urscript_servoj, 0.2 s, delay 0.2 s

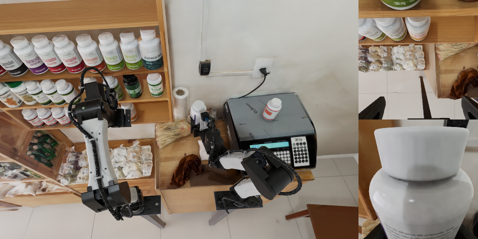R joints 32 80 19 58 20 0, 350 -77 87, 98 22 -4, 22 -98 1, 68. L joints 12 78 97 -84 6 11, 276 269 200, 44 -2 -90, -1 -100 1, 94. Camera -163 23 848, 55 -1 -83, -6 -100 -3
servoj([0.5631, 1.3934, 0.3333, 1.0184, 0.3408, 0.0038]) # right
rq_move(71) # right
servoj([0.2060, 1.3593, 1.7006, -1.4703, 0.1044, 0.1867]) # left
rq_move(0) # left

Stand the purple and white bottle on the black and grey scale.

servoj([0.4091, 1.2655, 0.2958, 0.9192, 0.3340, 0.0143]) # right
rq_move(99) # right
